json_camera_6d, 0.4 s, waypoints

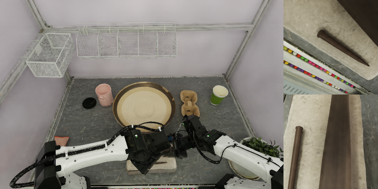R 108 254 765, -75 42 50, -7 -81 58, 57. L 35 287 694, 22 57 79, 68 -67 29, 49. Camera 877, -2 -63 -78
{"right": {"position": [0.108, 0.254, 0.765], "rotation": [-0.654, -0.401, -0.642, -0.068, -0.813, 0.578], "gripper": 0.057}, "left": {"position": [0.035, 0.287, 0.694], "rotation": [-0.700, -0.475, 0.533, 0.680, -0.672, 0.294], "gripper": 0.049}}

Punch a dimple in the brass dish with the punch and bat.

{"right": {"position": [0.098, 0.277, 0.795], "rotation": [-0.700, -0.466, -0.542, 0.011, -0.765, 0.644], "gripper": 0.057}, "left": {"position": [0.027, 0.288, 0.694], "rotation": [-0.700, -0.478, 0.531, 0.681, -0.670, 0.296], "gripper": 0.051}}
